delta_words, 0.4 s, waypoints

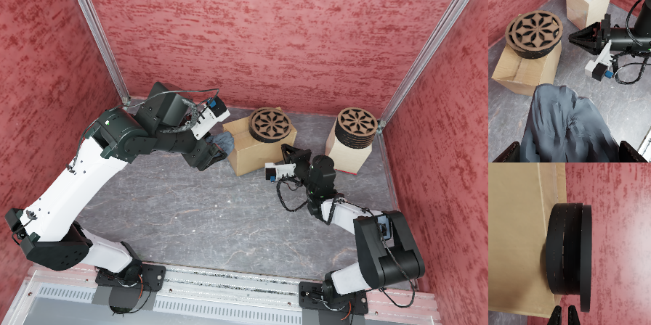R 153 713 545, -44 13 89, -3 -99 12, 7. L -58 534 412, 59 69 41, 57 0 -82, 74. Camera 904, 2 83 56, 100 -3 0

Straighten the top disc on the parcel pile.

R left 1 up 11 away 10 tipaway 3 cw 1 close 1 L right 0 close 41
